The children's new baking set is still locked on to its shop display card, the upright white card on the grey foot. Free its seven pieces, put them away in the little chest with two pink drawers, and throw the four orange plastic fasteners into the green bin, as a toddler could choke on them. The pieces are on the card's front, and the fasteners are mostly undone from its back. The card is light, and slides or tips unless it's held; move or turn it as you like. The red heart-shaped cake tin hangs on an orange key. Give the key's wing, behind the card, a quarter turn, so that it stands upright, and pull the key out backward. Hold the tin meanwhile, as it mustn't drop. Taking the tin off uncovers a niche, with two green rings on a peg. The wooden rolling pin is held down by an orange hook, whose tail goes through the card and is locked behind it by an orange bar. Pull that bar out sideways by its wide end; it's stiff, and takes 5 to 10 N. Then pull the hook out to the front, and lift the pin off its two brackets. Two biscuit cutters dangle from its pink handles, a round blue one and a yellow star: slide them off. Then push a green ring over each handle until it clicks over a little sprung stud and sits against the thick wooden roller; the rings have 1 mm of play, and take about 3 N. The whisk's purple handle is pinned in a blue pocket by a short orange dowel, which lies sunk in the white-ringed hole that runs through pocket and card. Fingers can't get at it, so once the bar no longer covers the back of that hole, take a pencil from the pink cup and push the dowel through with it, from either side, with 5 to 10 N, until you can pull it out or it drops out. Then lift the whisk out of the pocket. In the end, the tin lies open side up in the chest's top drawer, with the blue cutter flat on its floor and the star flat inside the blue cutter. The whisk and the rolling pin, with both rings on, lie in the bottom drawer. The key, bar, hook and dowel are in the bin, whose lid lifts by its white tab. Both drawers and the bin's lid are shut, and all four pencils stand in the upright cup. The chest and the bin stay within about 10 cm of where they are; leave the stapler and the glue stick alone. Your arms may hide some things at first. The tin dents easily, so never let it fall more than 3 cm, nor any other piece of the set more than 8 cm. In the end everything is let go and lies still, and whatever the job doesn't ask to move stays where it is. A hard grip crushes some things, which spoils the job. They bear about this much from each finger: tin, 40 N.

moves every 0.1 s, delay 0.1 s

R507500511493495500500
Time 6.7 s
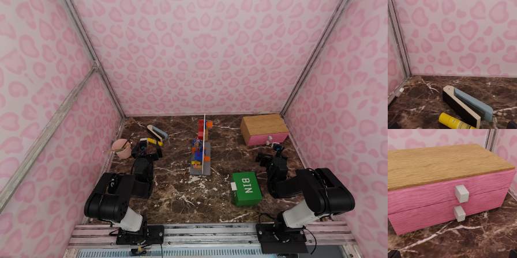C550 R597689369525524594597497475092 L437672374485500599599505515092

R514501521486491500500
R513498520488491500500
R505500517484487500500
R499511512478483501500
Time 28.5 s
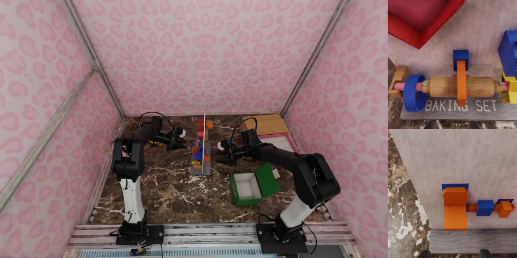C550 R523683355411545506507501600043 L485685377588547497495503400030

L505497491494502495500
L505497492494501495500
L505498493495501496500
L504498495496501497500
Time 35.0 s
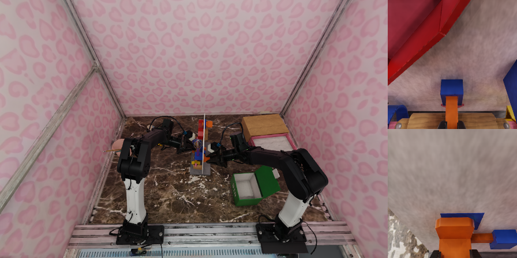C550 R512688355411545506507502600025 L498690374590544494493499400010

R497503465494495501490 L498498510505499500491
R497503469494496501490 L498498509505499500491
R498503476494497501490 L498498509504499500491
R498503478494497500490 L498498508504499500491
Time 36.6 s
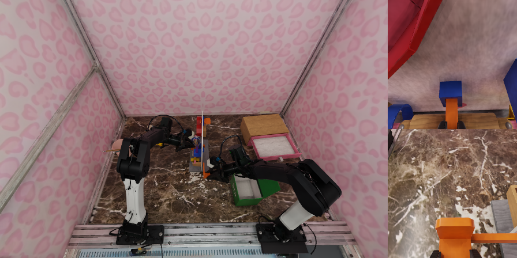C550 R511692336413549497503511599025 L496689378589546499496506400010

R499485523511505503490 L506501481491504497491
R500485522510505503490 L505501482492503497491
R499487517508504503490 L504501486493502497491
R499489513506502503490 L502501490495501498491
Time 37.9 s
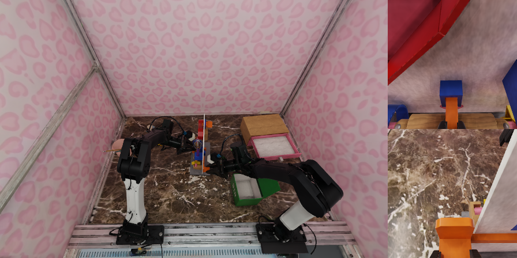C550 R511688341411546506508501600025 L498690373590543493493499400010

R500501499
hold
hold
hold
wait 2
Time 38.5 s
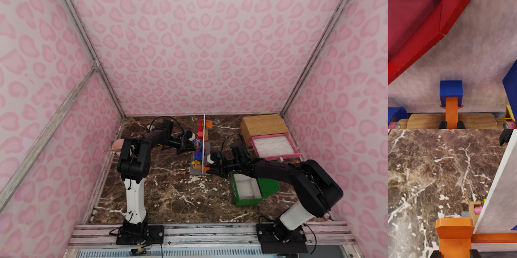C550 R511688341411546506508502600025 L498690373590542493493498400010

hold
R500501498
R500502499
R500502499
R500502499
R500502499
R500502499
R500502499
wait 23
R507499502
R513500503
R515505515
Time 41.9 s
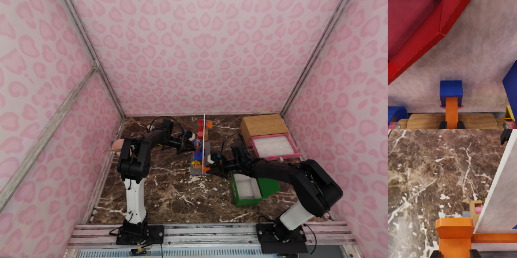C550 R511688342411546506508502600025 L498690373590542493493498400010

R514511525500499498490
R507522529500499496490
R502527530500498496490
R500523520501498497490
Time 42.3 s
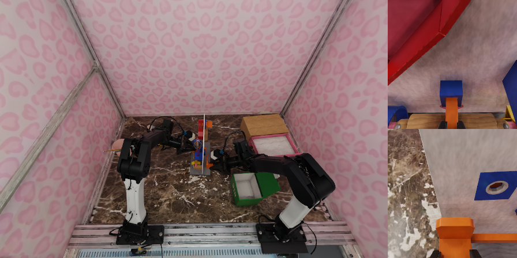C550 R516694350412548507510503599025 L498690373590542493493498400010

R500522522501498497490
R501520528502498497490
R500514528503498498490
R501516518
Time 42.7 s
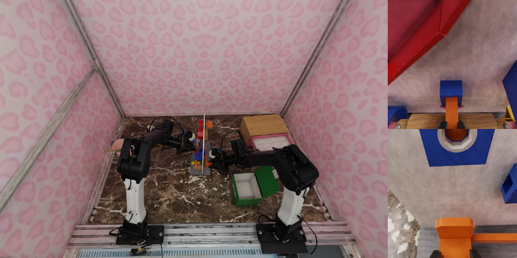C550 R516703357414551506509503600025 L498690373590542493493498400010

R501517507
R502517501498499498490
R503515500498500497490
R506516497495502495490
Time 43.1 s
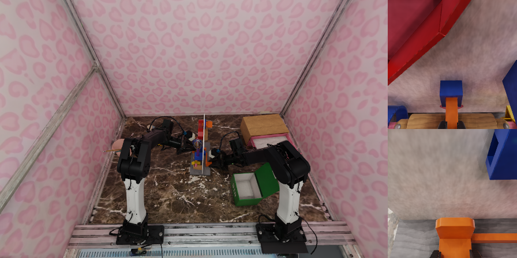C550 R516708359415552505507502600025 L498690373590542493493498400010

R508521495493503493490
R508521495493503493490
R508520495493503493490
R508520495493503493490 L491500500
R508520495493503493490 L482500501
R508520495493503493490 L478500501
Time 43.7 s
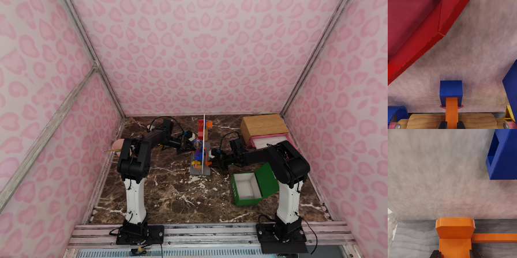C550 R516708360414551505507501600025 L498690373590543493493499400010

R508520495493503493490 L476500501
R508520495493503493490 L480499501
R508519495493503493490 L488500501
R508519495493503493490 L490500501
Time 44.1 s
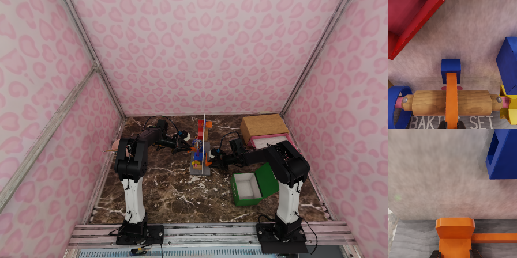C550 R516708360414551505507501600025 L491689374589545494494500400010

R508518495493503493490 L491500501498502498491
R508518495493503493490 L490501501497501497491
R508518495493503493490 L489501501497501497491
R508518495493503493490 L489504500497500497491
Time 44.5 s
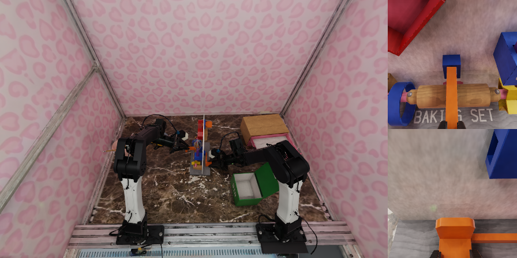C550 R516708360414551505507501600025 L488688374589545494493502400010

R508518495493503493490 L491507499496501498491
R508518495493503493490 L494508499496501498491
R508518495493503493490 L497509500496501498491
R508518495493503493490 L498510500495500498491
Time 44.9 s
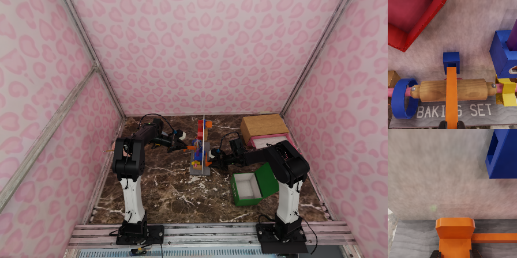C550 R516708360414551505507501600025 L486687374589544494492503400010

R508518495493503493490 L498511500495500499491
R508518495493503493490 L498511501495500499491
R508518495493503493490 L498510500496500499491
R508518495493503493490 L499505500
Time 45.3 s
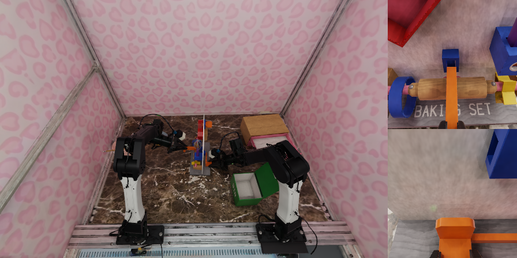C550 R516708360414551505507501600025 L486689374590544493492500400010

R508518495493503493490
R508518495493503493490
R508518495493503493490
R508518495493503493490
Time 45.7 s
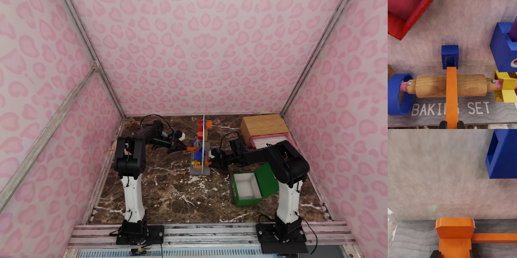C550 R516708360414551505506501600025 L485689374590543492492499400010

R508518495493503493490
R505511498496502495490 L493487504504498503491
R503504500498501497490 L485475508508496505491
R500498503500501499490 L479463511512494508491
R500498503 L482465509512495508491
R503488503 L482456508515494511491
R507477502 L480452507517494514491
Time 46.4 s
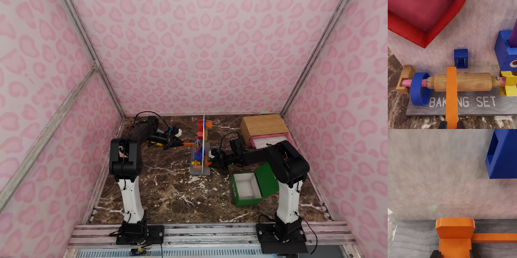C550 R516708360414551505506501600025 L481681377589545500496508400010

R510466502 L479446505520493516491
R511456502 L479439504524492517491
R507459503 L486442500524493516491
R501464505505499503490 L491448498523494515491
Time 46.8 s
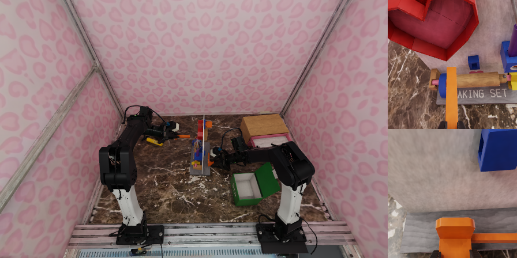C550 R519705359416554504509507599025 L476665378584553514499527404010

R498474504505498503490 L494463501518495512491
R497478504505498503490 L498466500518496512491
R497477506507498504490 L504463498520498512491
R496476507507498504490 L505466499519498511491
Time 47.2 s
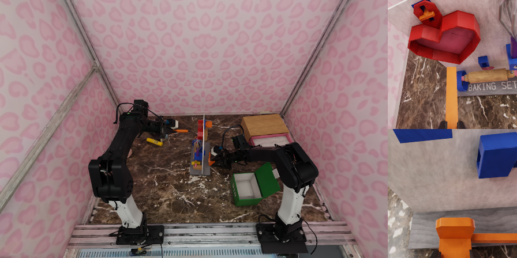C550 R520703358417555503509508599025 L475653377578557525498542409010

R496477507507498504490 L509459497522499510491
R497481505505499504490 L512457496525500509491
R498489501503499503490 L511463497522500508491
R499497499 L516462496524501508491
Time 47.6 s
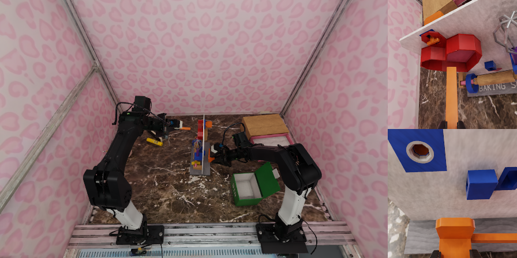C550 R519697360415553506508502600025 L479644373575558532493555417010

R499500498 L519462496524501507491
R499501499 L519465496523501507491
L523464494524502506491
L525465494524502505491
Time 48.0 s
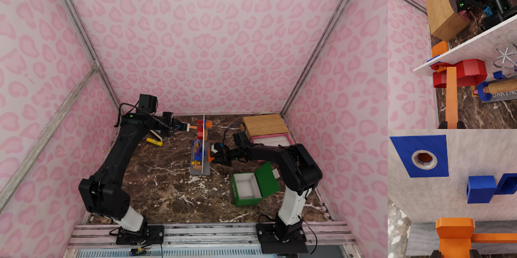C550 R519697360415552506508502600025 L487637369575556536485567427010

R500502499 L528465493524503504491
R500503499 L531469491523503503491
R500503498 L532472491522503502491
R501503498 L534474490522503502491
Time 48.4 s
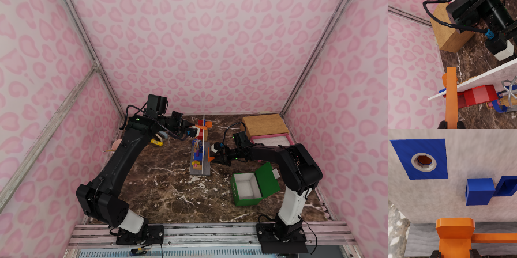C550 R519696361414551506508501600025 L498631364576553537476576440010

R501503498 L522480496518501501491
R500502499 L522486496516500501491
L526490494514500501491
L533491490515502501491
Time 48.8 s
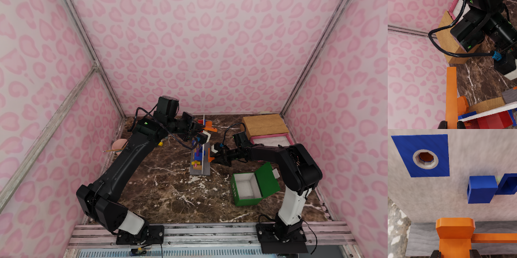C550 R519697360415552506508501600025 L508628359578551536470581450010

L525489493513501500491
L523493496512500500491
L525498496511499501491
L533504492510501502491
